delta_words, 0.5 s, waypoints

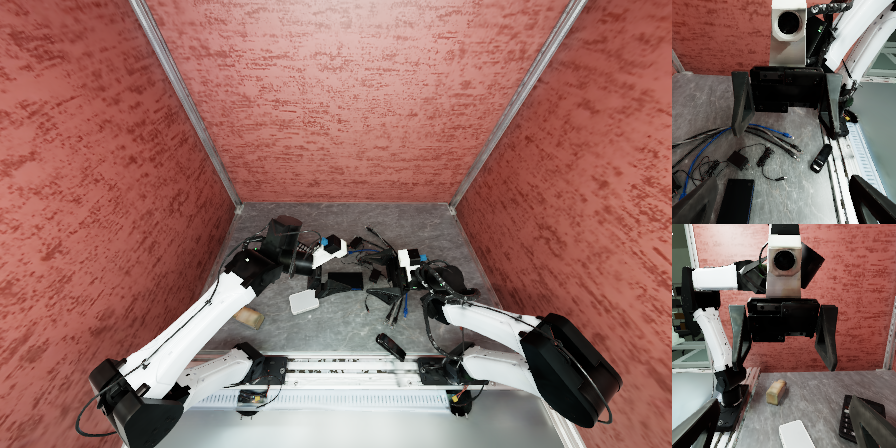R 94 503 246, -98 -20 1, 1 2 100, 91. L 26 490 246, 92 38 1, 3 -5 -100, 92. Camera 800, 1 77 64, 100 -1 0

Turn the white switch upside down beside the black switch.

R right 0 open 1 L left 71 down 141 away 18 tipnear 6 ccw 8 tipleft 40 close 1
